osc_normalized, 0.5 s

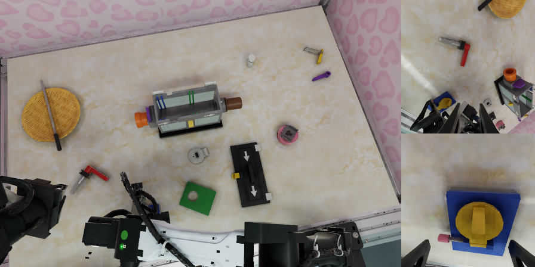R 132 161 27, 0 12 -99, -3 -99 -12, 93. L 248 289 199, 39 -14 -91, 82 -39 41, 22. Camera 156 3 767, 27 -6 -96, -21 -98 0

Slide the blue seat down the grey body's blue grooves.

[-0.002, -0.001, -0.003, 0.000, 0.000, 0.000, -1.00, 0.000, 0.000, 0.000, 0.000, 0.000, 0.000, 0.53]
